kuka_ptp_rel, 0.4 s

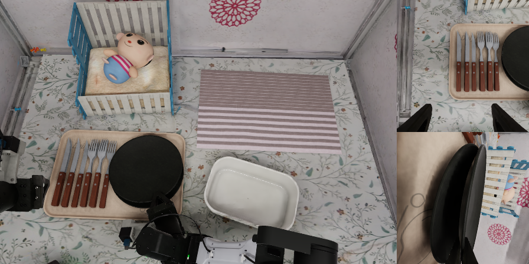R joints 77 113 50 21 48 -59, 217 87 54, 84 33 -43, 38 19 90, 4. L joints 26 53 55 -64 14 23, 212 358 192, 53 -2 -85, -4 -100 0, 73. Camera 5 0 858, 45 -3 -89, -1 -100 3

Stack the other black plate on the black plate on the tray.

R: PTP_REL {A1 -0.12, A2 0.02, A3 0.00, A4 0.11, A5 -0.14, A6 0.05}
R: GRIP(0.0)
L: GRIP(73.0)
